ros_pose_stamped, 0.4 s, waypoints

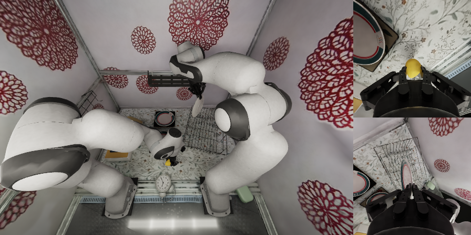R 480 -216 391, -27 -37 -89, -52 -72 46, 5. L 144 -6 84, -12 13 -98, -74 -67 0, 36. Camera -127 -51 896, 64 -1 -77, -1 -100 0
right_pose: {position: {x: 0.4798, y: -0.2156, z: 0.3913}, orientation: {x: 0.925, y: -0.300, z: -0.074, w: 0.222}}
right_gripper: {position: 0.0046}
left_pose: {position: {x: 0.1444, y: -0.0065, z: 0.0840}, orientation: {x: -0.910, y: 0.405, z: 0.080, w: 0.034}}
left_gripper: {position: 0.0358}

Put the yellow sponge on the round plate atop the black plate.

right_pose: {position: {x: 0.4798, y: -0.2156, z: 0.3914}, orientation: {x: 0.925, y: -0.300, z: -0.074, w: 0.222}}
right_gripper: {position: 0.0003}
left_pose: {position: {x: 0.1752, y: 0.0025, z: 0.0833}, orientation: {x: -0.877, y: 0.473, z: 0.076, w: 0.039}}
left_gripper: {position: 0.0259}
